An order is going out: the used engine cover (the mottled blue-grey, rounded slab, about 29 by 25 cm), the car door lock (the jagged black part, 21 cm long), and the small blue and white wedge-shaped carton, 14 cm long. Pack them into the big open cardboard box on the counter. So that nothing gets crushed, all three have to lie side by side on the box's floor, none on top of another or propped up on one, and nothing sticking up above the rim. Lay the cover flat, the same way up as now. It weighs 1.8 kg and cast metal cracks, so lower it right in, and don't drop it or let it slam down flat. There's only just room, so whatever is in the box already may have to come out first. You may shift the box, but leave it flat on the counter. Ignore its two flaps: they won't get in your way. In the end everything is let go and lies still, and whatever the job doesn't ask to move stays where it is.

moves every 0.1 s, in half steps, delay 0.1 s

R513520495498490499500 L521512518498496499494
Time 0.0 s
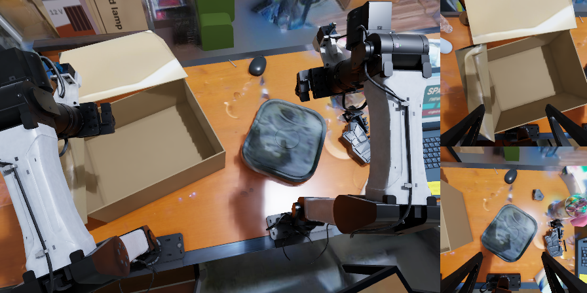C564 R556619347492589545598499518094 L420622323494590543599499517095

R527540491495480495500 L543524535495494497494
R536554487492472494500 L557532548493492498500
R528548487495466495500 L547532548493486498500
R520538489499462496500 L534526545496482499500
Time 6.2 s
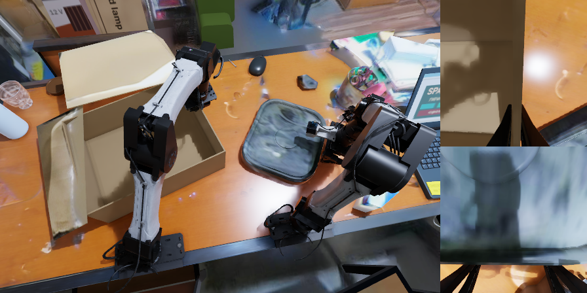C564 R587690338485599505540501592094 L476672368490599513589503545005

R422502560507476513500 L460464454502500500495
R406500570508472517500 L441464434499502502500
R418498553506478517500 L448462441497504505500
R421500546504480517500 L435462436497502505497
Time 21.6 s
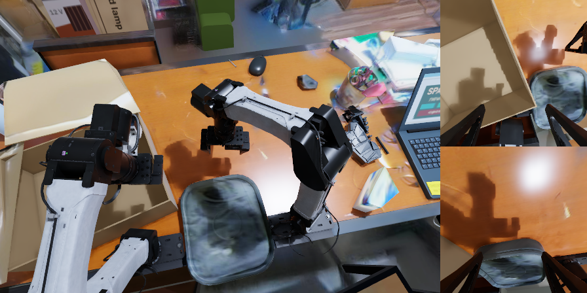C564 R502671328502599487600497491094 L449642299502597522600498500095

R543482516500526492500 L538530470489500505500
R543484516501526494500 L538530470489500505500
R544484518502526493500 L536530471489500507500
R544484520502526493500 L536530471489500507500
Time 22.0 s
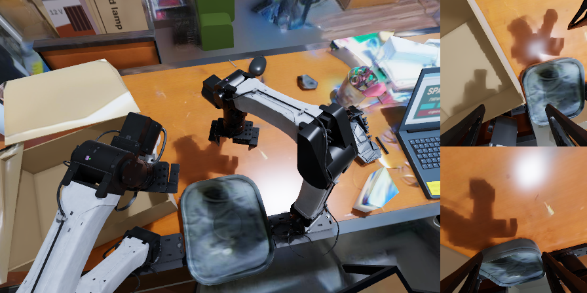C564 R509669331503599486597494477094 L458645295504598520600497493095

R544486520502526493500 L537532473489500507500
R544486520502526493500 L537532475492500508500
R548486521502530493500 L541534476492502508500
R551484523502530493500 L548534476492504508500
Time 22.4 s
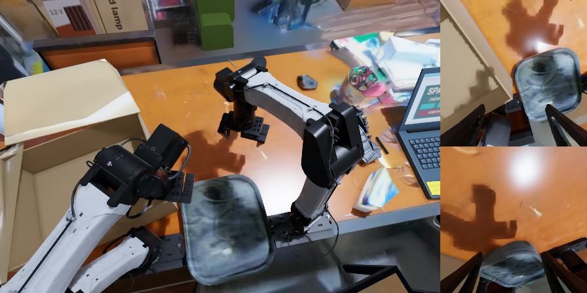C564 R516667335504599486593491464094 L466647290506598517599497486095

R553484524502532493500 L550536477494504508500
R553484524502532493500 L552538475494504510500
R558486525504534491500 L553538471494506510500
R563486524504536491500 L554538468496508507500
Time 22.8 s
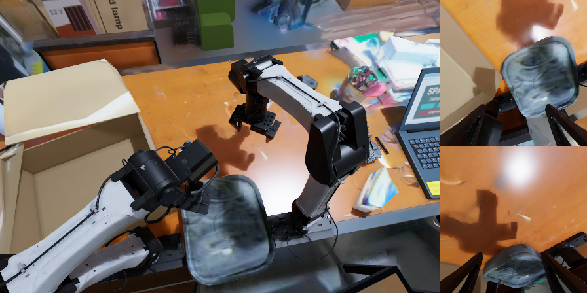C564 R525666339505599487585489448094 L477651285505599512597498477095

R570484524503540489500 L556538462496510509500
R574484525503542489500 L557542457496514509500
R553486516502530491500 L536534471498508509500
R559490512502532491500 L528532473503508512500
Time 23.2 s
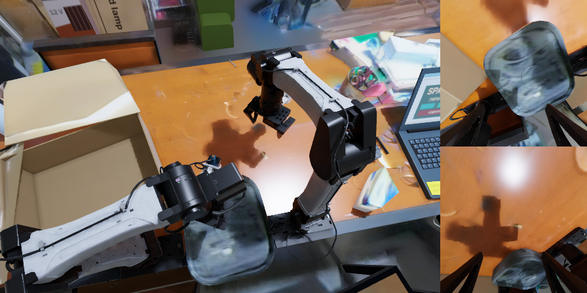C564 R536664344506599487571487431094 L487655278506599509594498466095

R567492513502536489500 L527532469507512513500
R554492510502530491500 L520530472508512515500
R564490509504536491500 L513528478514514517500
R568492508503540489500 L508526484521516520500
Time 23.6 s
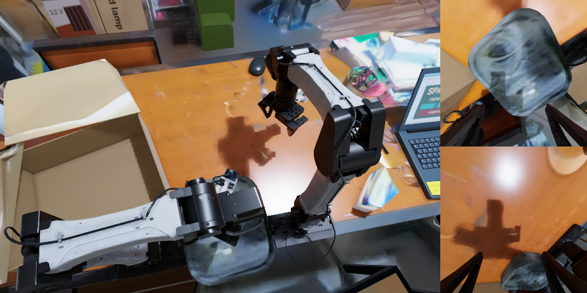C564 R545663346507599487558485420094 L493657273505599511591500458095

R578492506503546489500 L509526477528522522500
R583492504503552487500 L509526477530524522500
R581492501503552487500 L507522480532522521500
R578494499503550487500 L505520480534522521500
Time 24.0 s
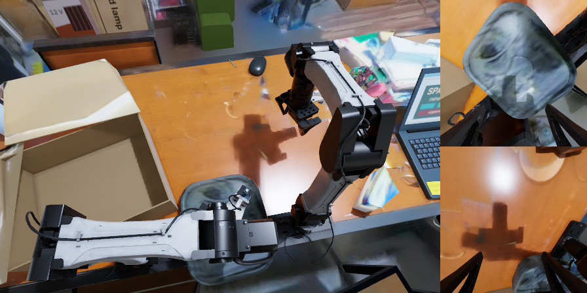C564 R558662347508599486534484407094 L497660266501598521582511444095

R582496497503552487500 L504518481536524520500
R583498494503552487500 L503514479536524520500
R584498492503552485500 L502510481535524518500
R584500490503552485500 L501508479538526520500
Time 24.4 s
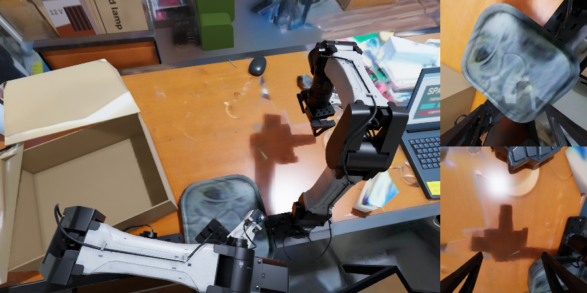C564 R571662346509599485507485401094 L500663259499594533570524433095

R584502490503552485500 L497508480538526520500
R586504489503552485500 L495508481538526522500
R586508491503552485500 L494506483538526520500
R587510493503552487500 L494506483540528519500
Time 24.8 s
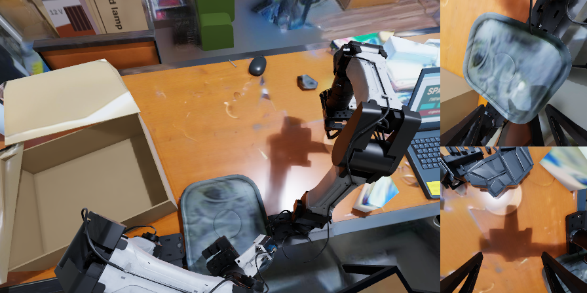C564 R584661343511598485478487403094 L502666251499589545557537427095

R587516493501552487500 L494506483540528519500
R587520493501552487500 L494508485540530521500
R586526489501550485500 L495510489542530521500
R584528488501550485500 L494510493542530521500
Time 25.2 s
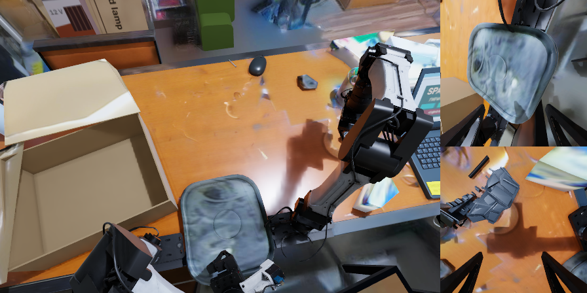C564 R597662340511598483452491413094 L503668244502583556541550424095

R585530485501552485500 L496516491544530520500
R586532483501552487500 L498522490544530520500
R564528491500536490500 L496514501537520516500
R557528490500534490500 L497518503536518514500
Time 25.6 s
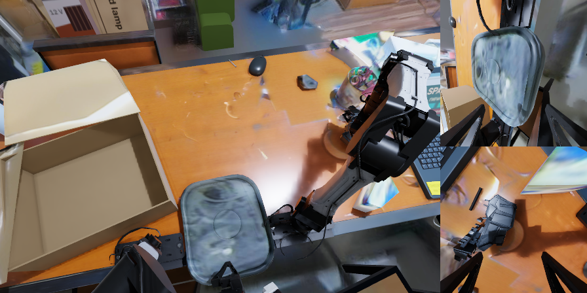C564 R610665336511598482430494429094 L503674238505575566526563427095

R551528490500530490500 L499518504534516512500
R551530490500530490500 L498524500536516512500
R543526490498524492500 L495516505531512511500
R535526493499520494500 L496512509529510507500
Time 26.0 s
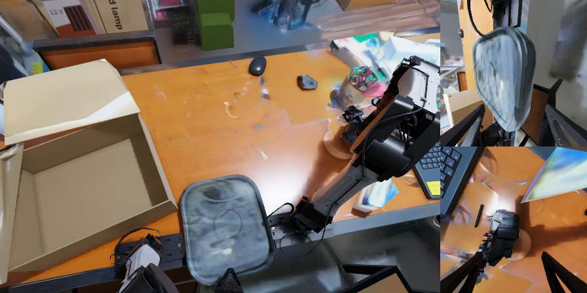C564 R616667334512597481420498440094 L504679236506569572518571432095

R530524495499516494500 L497510511526508506500
R528524495499514494500 L497512511526510506500
R527524493497514497500 L495512512525508508500
R523524494495512497500 L497510511524508506500
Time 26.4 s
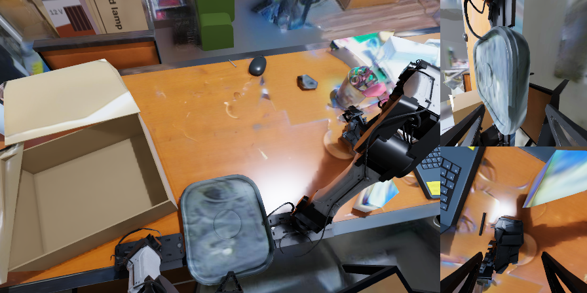C564 R619668333512598482416501446094 L504682235507565576515574435095

R521526495495510497500 L498508511522508505500
R522522497497510497500 L497510511522508505500
R522520497497510497500 L497510511522508505500
R517520496495508497500 L497504513520506505500
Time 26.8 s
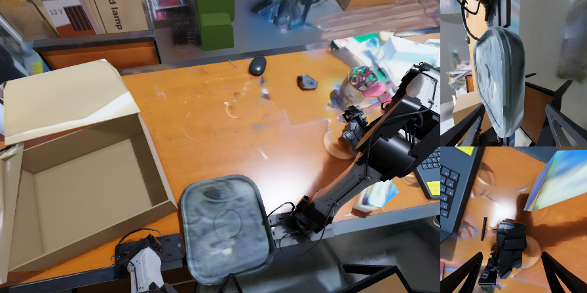C564 R621670332512597481413501450094 L504684234508563578514576437095

R514520499496504499500 L497500515520506505500
R510518500 L496494515517506504500
R508516500 L496494515517504504500
R508516500 L494494518517504504500
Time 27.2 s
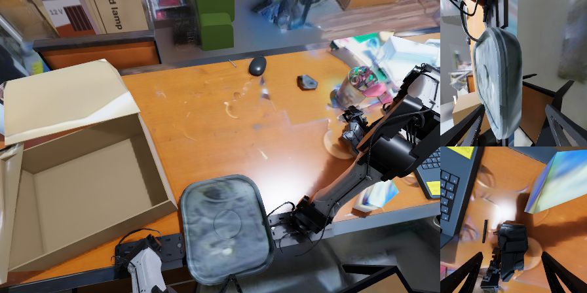C564 R622670332512597481413501451094 L505685233508562578513577437095

R508516500 L494494518517504504500
R506514501 L492492516516504506500
R506508501 L491490514512504505500
L493492512510502506500
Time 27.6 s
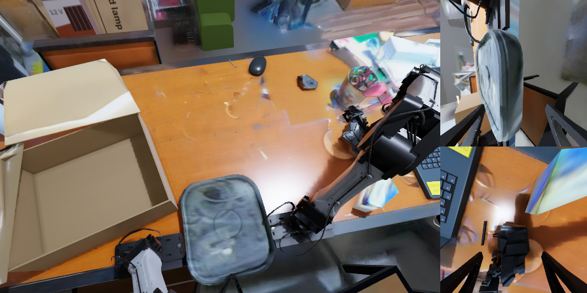C564 R623672332512597479413500451094 L505685234510558581512580441095

L492494510505500505500
L494498508
L495500503
hold
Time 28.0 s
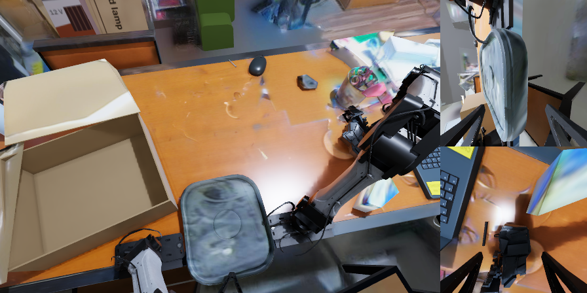C564 R623672332512597479413501451094 L504684236509556582510582443095

hold
hold
L495514522500502498500
L492528545499504496500
L498536566497504495500
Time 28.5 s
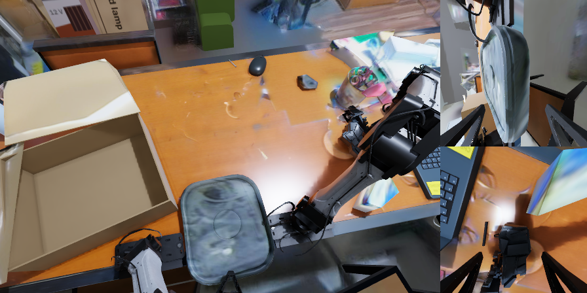C564 R623672332512597479413501451094 L501686239508553585507584447095

L517532568491504488500
L532528564486504483500
L535520535486506483500
L534494514490510486500
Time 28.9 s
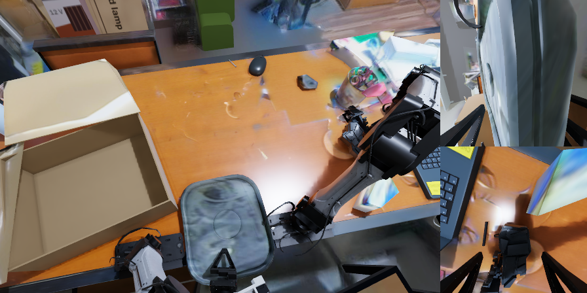C564 R623672332512597479413501451094 L499690252506553585507584447095

L533474508497512486500
L533432519504518485500
L533394527512524481500
L533374527515530478491
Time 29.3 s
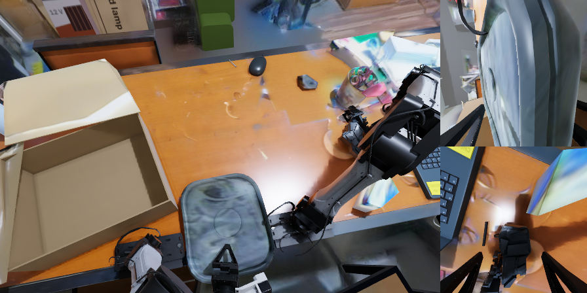C564 R623672332512597479413501451094 L501688253512555582508582444095

L535356533521536474491
L534350539526540473484
L531352542530540472489
L529338553530540464476
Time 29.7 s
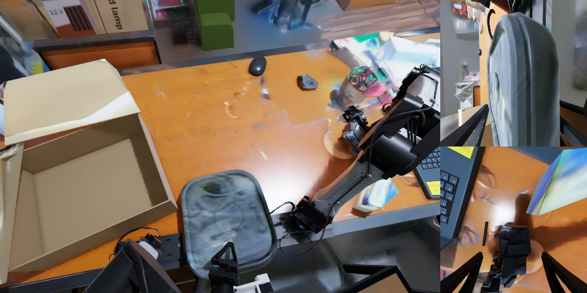C564 R623672332512597479413501451094 L504674255528555579511580441078

L529326561528540454481
L529352553527532458479
L527362551523524459488
L528370549521516460494
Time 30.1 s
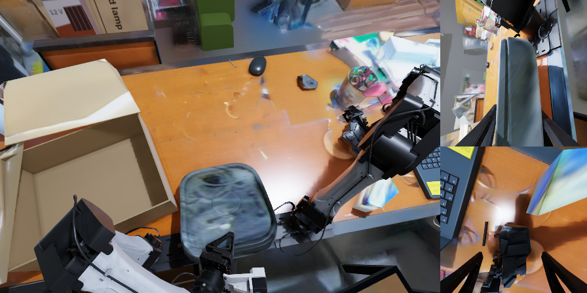C564 R623672332512597479413501451094 L504659262545550574510580440051

L521362563502510456487
L517344576489504453487
L516370558492502461483
L519390543491502465484
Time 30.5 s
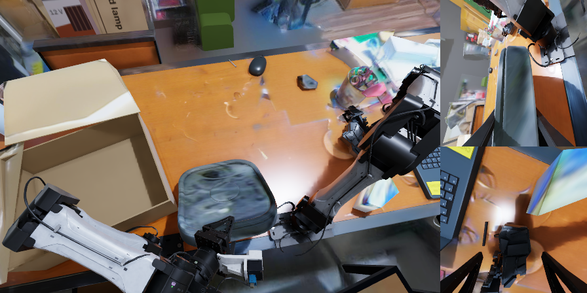C564 R623672332512597479413501451094 L502647272552552568514573434046

L527392535490502465485
L528374549477502458476
L527358561466506453476
L524352574464512453475
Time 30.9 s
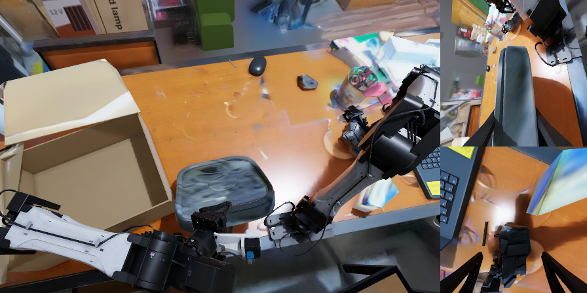C564 R623672332512597479413501451094 L501642280551559563516565426046

L524352581464518453490
L526366572471522456490
L529378559477526458490
L534382554484532459490
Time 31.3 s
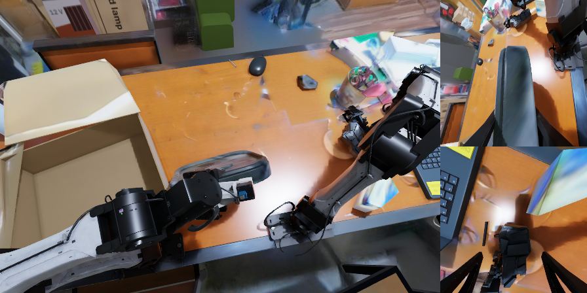C564 R623672332512597479413501451094 L498633295552570549525543413046

L536382555486534458490
L538388538494536460490
L549360540503540454490
L550366519514538455490
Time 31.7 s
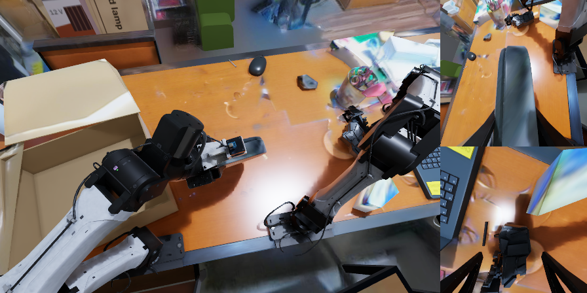C564 R623672332512597479413501451094 L496629307555575536527525407046

L557332531514540447490
L555336513524536447490
L556340503528534446490
L556346493541532447490
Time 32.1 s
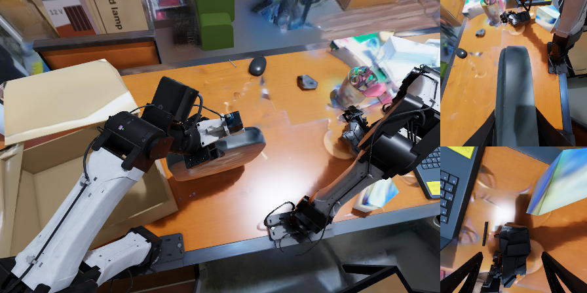C564 R623672332512597479413501451094 L495627312556579525525512404046

L555346491544530446490
L556346495544528446490
L555346497546526445490
L554348501547524447490
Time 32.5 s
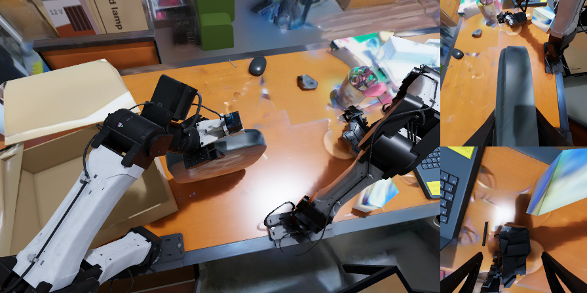C564 R623672332512597479413501451094 L496627310558579521522509403046

L553350508549522449490
L554354518552520450490
L555364530552518452490
L555344567543502450490
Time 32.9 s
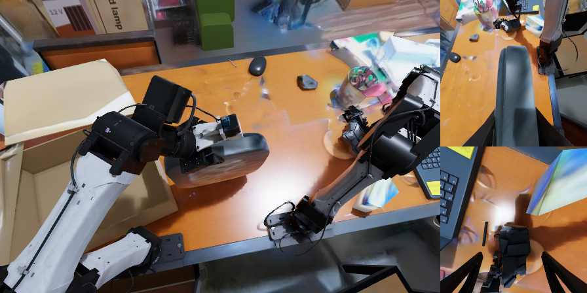C564 R623672332512597479413501451094 L496620305564574520520510402046

L555368573537500456490
L552356603526484457490
L548396597524486463490
L544408605517474469490
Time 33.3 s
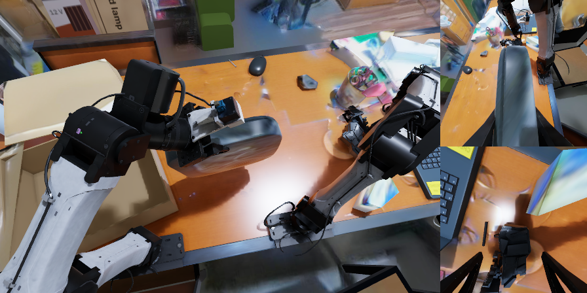C564 R623672332512597479413501451094 L498604308571566525524511404046

L538416604518468473490
L535406609516458473490
L533396618520450472490
L533406609526460473490
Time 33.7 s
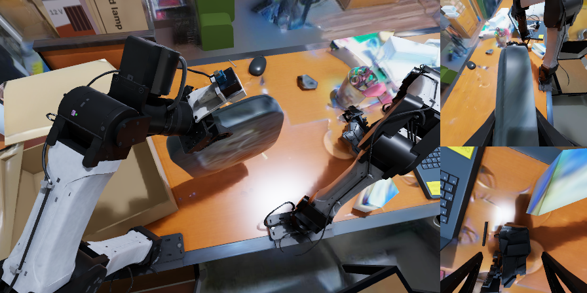C564 R623672332512597479413501451094 L499599312568567531539503408046

L533406609526460473490
L531406612525458475490
L532404616525454475490
L531402618527454475490
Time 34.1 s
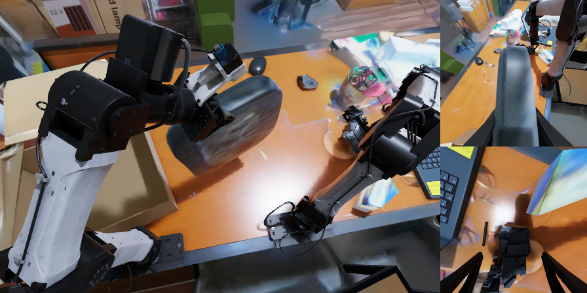C564 R623672332512597479413501451094 L499593316563567538551500414046

L528394625528446471490
L526406617530454472490
L527400621532448470490
L527416613533458474490
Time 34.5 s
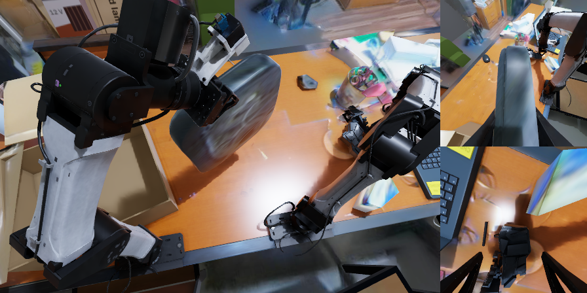C564 R623672332512597479413501451094 L499587320558567546564497423046

L528424606533466475490
L527432601536472477490
L528436596536476479490
L528434596538478478490
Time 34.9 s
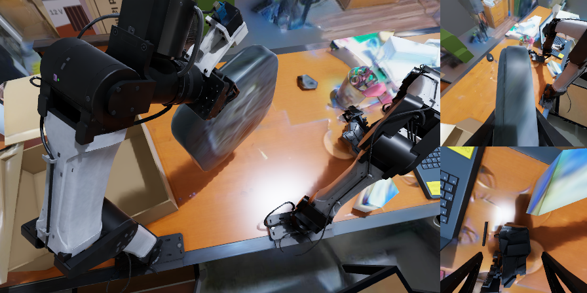C564 R623672332512597479413501451094 L499586321556568548568495427046

L532432599540480478490
L534426597542482477490
L533422593544484477490
L532414583547488474490
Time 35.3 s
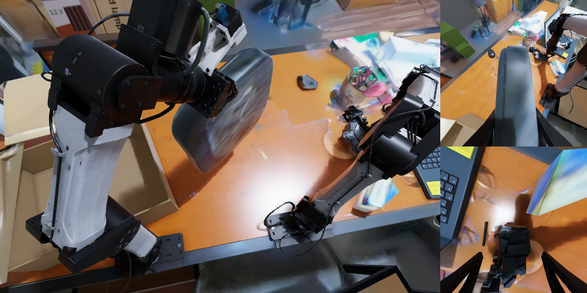C564 R623672332512597479413501451094 L499589325550571548573495431046

L532404571549492472490
L533402558546496470490
L530404548544500471490
L529410542541500474490
